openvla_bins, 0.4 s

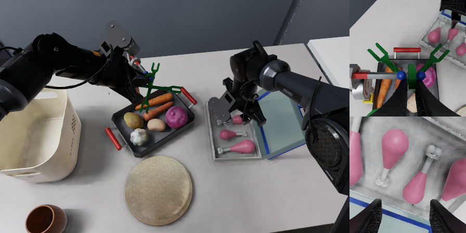R 192 -7 667, 16 50 85, -44 -73 51, 50. L -79 -89 544, 58 1 81, 58 70 -42, 8. Camera 639, 0 -53 -85

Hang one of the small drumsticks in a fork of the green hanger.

129 129 128 127 129 127 134 128 128 128 128 128 128 0
